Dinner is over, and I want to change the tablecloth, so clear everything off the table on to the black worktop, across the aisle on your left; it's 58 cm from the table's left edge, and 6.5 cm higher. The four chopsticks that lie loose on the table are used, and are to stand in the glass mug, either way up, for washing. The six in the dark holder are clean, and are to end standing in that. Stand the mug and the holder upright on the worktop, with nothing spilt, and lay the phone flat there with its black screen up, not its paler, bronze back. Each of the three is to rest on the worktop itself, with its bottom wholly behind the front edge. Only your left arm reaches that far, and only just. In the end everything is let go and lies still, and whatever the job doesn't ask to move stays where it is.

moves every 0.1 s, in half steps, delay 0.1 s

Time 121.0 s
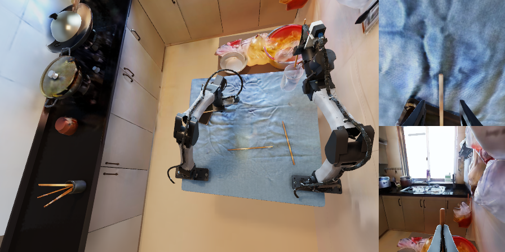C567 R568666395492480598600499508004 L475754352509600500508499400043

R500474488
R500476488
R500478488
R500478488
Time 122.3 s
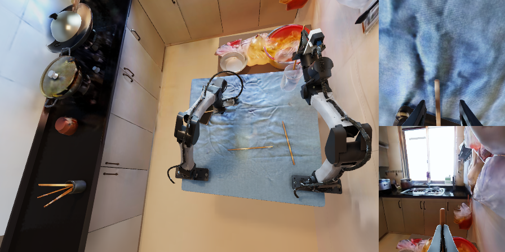C567 R568674392492476597600500508004 L475759350508600498508497400043

R498614500 L508532509
R498616500 L508534509
R499604496 L508532509
R499596492 L508524509
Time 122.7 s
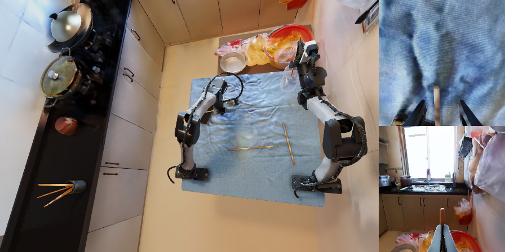C567 R568690392492478597600500508004 L475762351508600498508498400043

R501594492 L508518509
R499572492 L507514507
R499562494 L507514505
R499550492 L505514505
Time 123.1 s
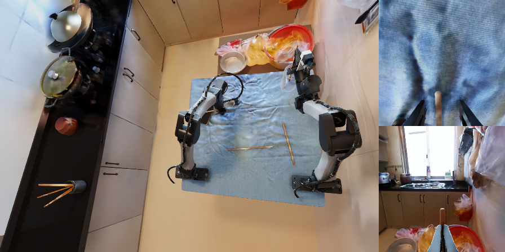C567 R568701392492477597600500508004 L475763351508600499508498400043

R499540492 L505512505
R499542494 L505512505
R499538496494500499496 L505512505
R499536496492500499496 L505512505
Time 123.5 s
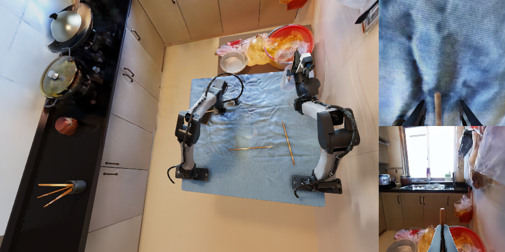C567 R569701391492474596600500508004 L475763351508600499508498400043

R500536498492500499496 L505512505500500500460
R500538498490500500496 L505510505500500500460
R500538498490500500536 L505508505500500500479
R500538498490500500536 L504508501
